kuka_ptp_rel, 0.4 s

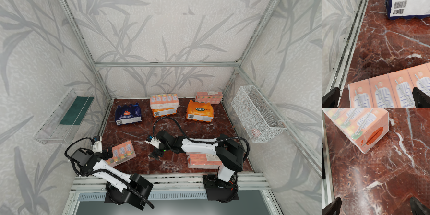R joints 63 101 61 -8 -13 -1, 179 118 100, 10 68 -72, 94 -31 -16, 90. L joints 64 41 32 -49 35 46, 167 430 146, 70 16 -69, 16 -99 -5, 93. Camera -116 57 901, 64 0 -77, -1 -100 -1

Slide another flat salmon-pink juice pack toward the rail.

R: PTP_REL {A1 6.71, A2 16.93, A3 5.59, A4 25.51, A5 7.75, A6 12.79}
R: GRIP(91.3)
L: PTP_REL {A1 21.23, A2 23.46, A3 2.13, A4 -5.49, A5 3.08, A6 21.35}
